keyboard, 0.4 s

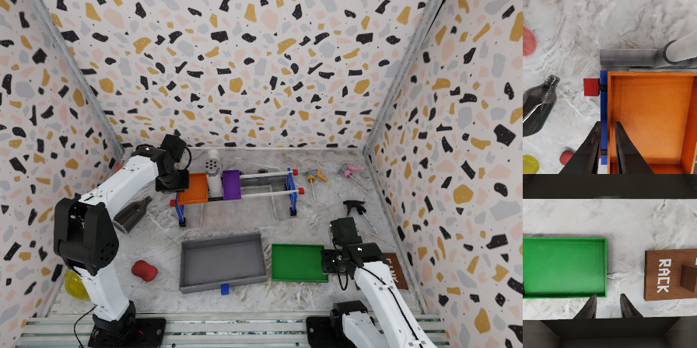R 233 789 302, 2 95 30, 100 -2 -1, 34. L -278 724 538, -6 95 32, 99 2 13, 18. Camera 873, 1 77 64, 100 -1 0

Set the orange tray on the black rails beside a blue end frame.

R> r1
